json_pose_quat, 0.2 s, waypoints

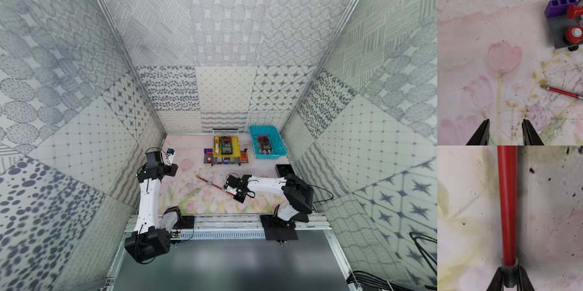R 139 -86 19, 0 -1 -100, 88 -47 0, 13. L 266 331 212, 60 -12 -79, -21 -98 -1, 34. Camera -113 57 887, 63 -1 -77, -1 -100 0
{"right": {"position": [0.139, -0.086, 0.019], "rotation": [0.002, 0.857, 0.515, -0.002], "gripper": 0.013}, "left": {"position": [0.266, 0.331, 0.212], "rotation": [0.031, 0.942, -0.100, 0.320], "gripper": 0.034}}

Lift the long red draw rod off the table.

{"right": {"position": [0.138, -0.085, 0.031], "rotation": [0.001, 0.857, 0.516, -0.001], "gripper": 0.000}}
